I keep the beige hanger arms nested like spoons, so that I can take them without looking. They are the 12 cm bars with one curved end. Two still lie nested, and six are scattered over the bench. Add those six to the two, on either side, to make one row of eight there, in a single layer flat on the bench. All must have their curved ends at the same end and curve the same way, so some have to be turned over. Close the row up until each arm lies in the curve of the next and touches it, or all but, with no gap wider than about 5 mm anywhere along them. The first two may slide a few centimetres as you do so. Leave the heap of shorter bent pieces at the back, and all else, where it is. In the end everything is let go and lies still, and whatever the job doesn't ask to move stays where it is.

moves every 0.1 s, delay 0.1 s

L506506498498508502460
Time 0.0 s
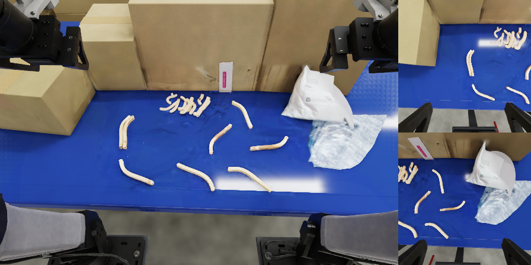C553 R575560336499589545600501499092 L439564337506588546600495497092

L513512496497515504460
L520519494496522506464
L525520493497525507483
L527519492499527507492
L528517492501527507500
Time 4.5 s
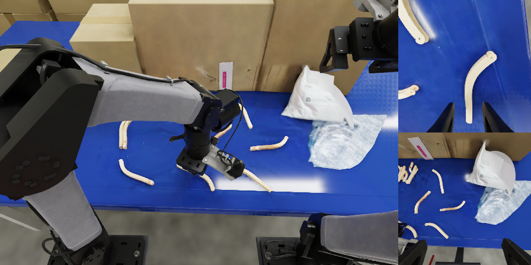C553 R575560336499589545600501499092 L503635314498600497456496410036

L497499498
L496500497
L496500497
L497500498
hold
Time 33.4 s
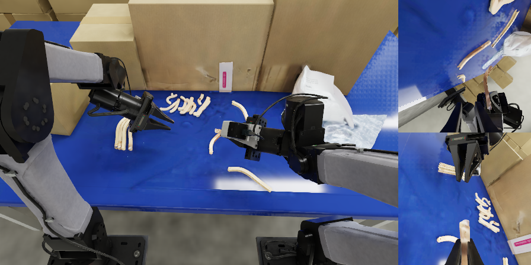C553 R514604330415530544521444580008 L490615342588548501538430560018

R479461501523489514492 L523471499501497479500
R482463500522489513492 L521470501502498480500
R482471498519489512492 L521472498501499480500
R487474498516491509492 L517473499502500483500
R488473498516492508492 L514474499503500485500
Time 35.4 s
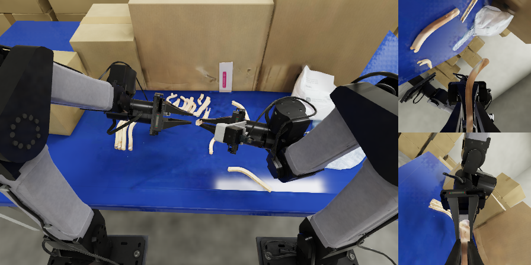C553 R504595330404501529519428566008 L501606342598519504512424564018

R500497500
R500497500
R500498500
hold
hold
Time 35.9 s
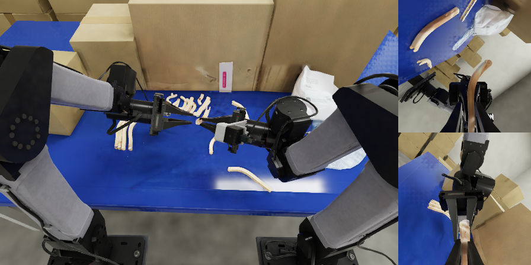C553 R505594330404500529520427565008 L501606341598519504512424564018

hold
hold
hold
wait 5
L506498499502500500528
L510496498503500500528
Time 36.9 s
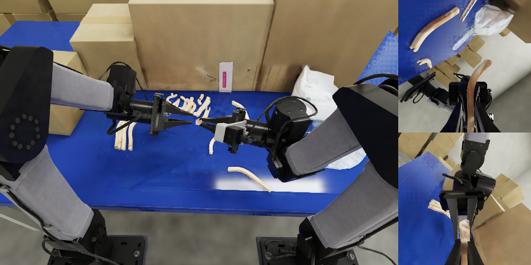C553 R504595330404500528519427566008 L501606341598518504512424564031

L511495499503500500514
L509495503503499501500
L507498505502498501500
L507501504
L507502503
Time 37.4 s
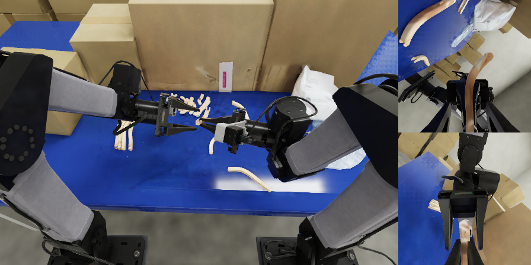C553 R504595330404500528519427566008 L506604339598517502512423563045

L507501504502498501500
L506500505503498501500
L506500506503498501500
L505500506503498502500
L503501505502498502500
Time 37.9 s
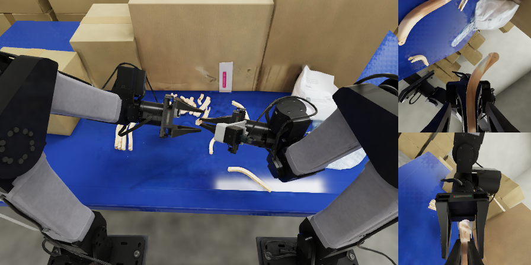C553 R504595330404500528519427566008 L508604338599517502512423563045

L502501505502497502500
L500501506502497501500
L500501506502498501500
L500501506502498501500
L500501506502498501500
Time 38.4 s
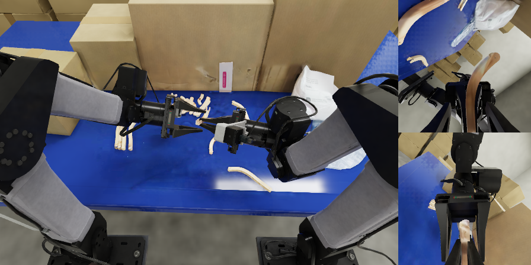C553 R504595330404500528519427566008 L509604338598517503512423563045

L500501505502498501500
L500501504
L500501503
hold
hold
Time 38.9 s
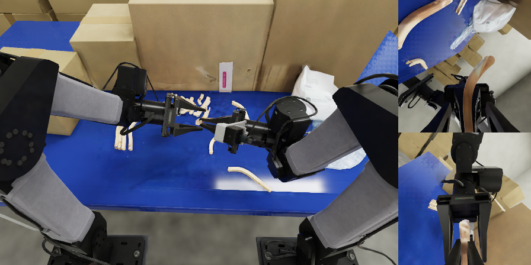C553 R504595330404500528519427566008 L509604340598518504512422561045

L500501500500500500460
L500501500500500500460
L500501500500500500477
L500500500500500500491
L500500500500500500492
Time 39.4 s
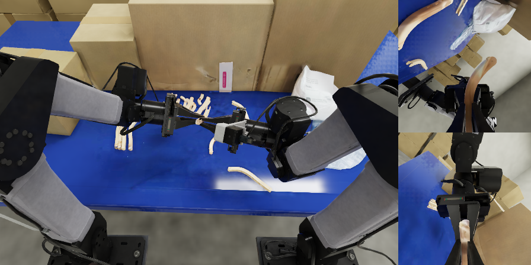C553 R504594330404500529519426565008 L509604340598518505512422562009

L500500500500500500492
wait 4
R500501500499500500530
R500501500499500500530
R500500500499500500521
hold
hold
hold
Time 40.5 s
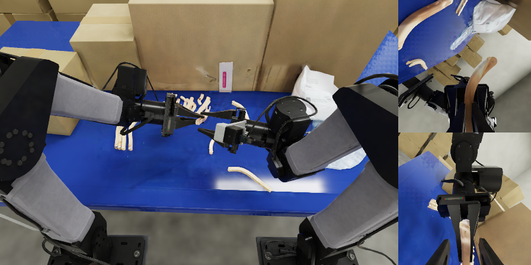C553 R504595330404501529519427566037 L509604340598518505512422562009

R505500499 L494501501
R509499497 L488501503
R513499496 L484501504501500502492
R516501494498500500500 L482500505501500504492
R515505492494502499500 L480501504503500509492
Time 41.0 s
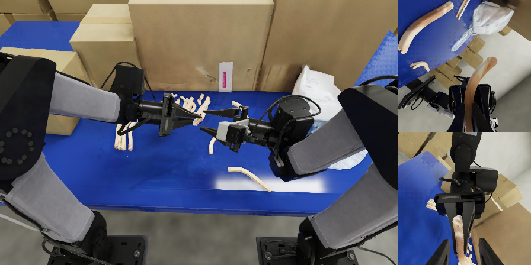C553 R507593330405500530520426564037 L506604341598520506513420558009

R512508490491503497500 L479505502504499514492
R513510490487506496500 L475509501506498519492
R515515491484508495500 L471512500507497523492
R518522493481511493500 L468511501508498525492
R519528494479512492500 L467509502509498526492
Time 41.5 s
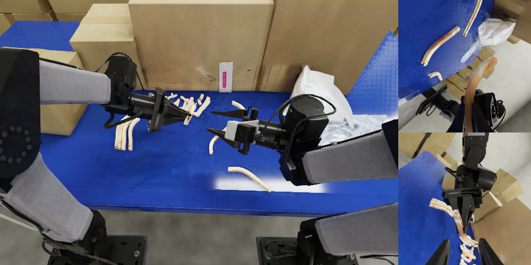C553 R512591327407506535523433571037 L496608345590542512531418548009

R520531494478513491500 L466509502509499526492
R520534493477514491500 L465510501509500526492
R521536491477514490500 L464510502508500527492
R522537490477514490500 L464509503508500527492
R522537490477514490500 L464508503508501527492
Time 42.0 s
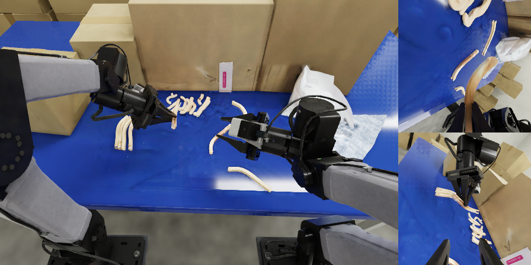C553 R518595325414522547530447579037 L485613348573565519556426537009

R522536489477513490500 L463508504508501527492
R522535489478513489500 L462508505508502528492
R522531489479512489500 L461507505507502528492
R522526490481512489500 L461506505507502528492
R522522491482512489500 L461506505507502528492
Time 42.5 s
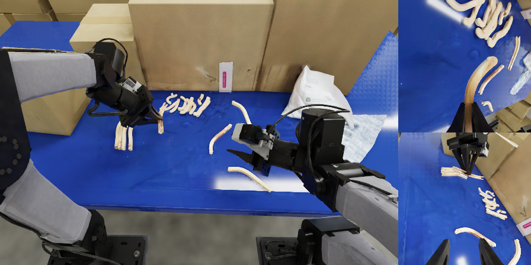C553 R524604321424541550537463585037 L475618350553581525576442529009

R522521491483511489500 L462506505506503529492
R522520490483511490500 L462506505506503529492
R522520490483511490500 L464507505506504530492
R522519489484511489500 L465508505505504530492
R521518489484511489500 L470511505505505530492
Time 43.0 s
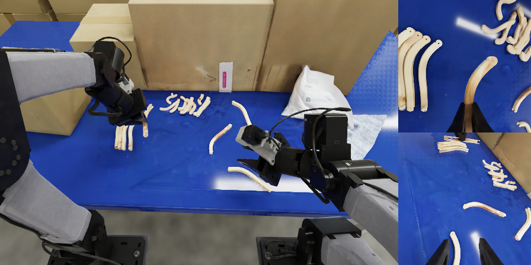C553 R531611318438561549545477586037 L462623352523593529593471520009

R522517490484512489500 L473515505505505530492
R522517490483512490500 L477520503503504525492
R521517490483512490500 L481524501502502520492
R521517490483512490500 L485525501500500514492
R521518490483512490500 L489525501500500509492
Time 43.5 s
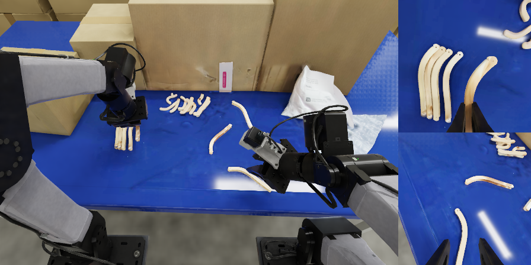C553 R537617315453576544555486583037 L456630353503595532599492514009

R520519490482512489500 L492522501500499506492
R519519490483511489500 L493521501500499504492
R514513494488508492500 L494515501499499504492
R511512494489507493500 L495513500499499504492
R510510496490507493500 L495511499499499504492
